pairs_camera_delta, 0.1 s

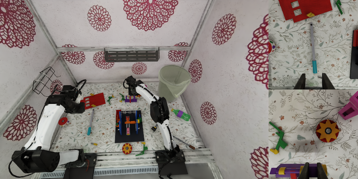R 0 37 973, -2 26 97, 100 -2 3, 14. L -366 145 732, 0 38 92, 100 -3 2, 25. Camera 884, 0 -65 -76

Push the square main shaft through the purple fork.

R: position x=-3 y=+3 z=-7 rotation rx=+0.9 ry=-0.1 rz=+0.2 grip=-14 | L: position x=+1 y=+8 z=+3 rotation rx=+0.0 ry=+0.3 rz=-0.1 grip=-1
